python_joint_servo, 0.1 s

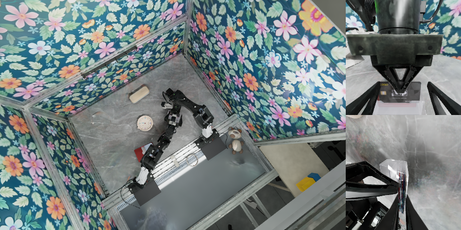R joints 11 109 81 -70 -16 -32, 300 -200 72, -20 24 -95, 63 -71 -32, 14. L joints -64 130 62 61 -14 -2, 284 -190 82, 64 -76 -14, -77 -64 -1, 94. Camera 51 -19 1388, 18 -12 -98, -54 -84 0
right.servo_j([0.200, 1.896, 1.414, -1.228, -0.283, -0.559])
right.gripper.move(0.014)
left.servo_j([-1.112, 2.275, 1.077, 1.061, -0.252, -0.029])
left.gripper.move(0.094)

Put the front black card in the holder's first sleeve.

right.servo_j([0.197, 1.902, 1.422, -1.239, -0.294, -0.570])
right.gripper.move(0.009)
left.servo_j([-1.109, 2.240, 1.039, 1.057, -0.272, -0.032])
left.gripper.move(0.095)
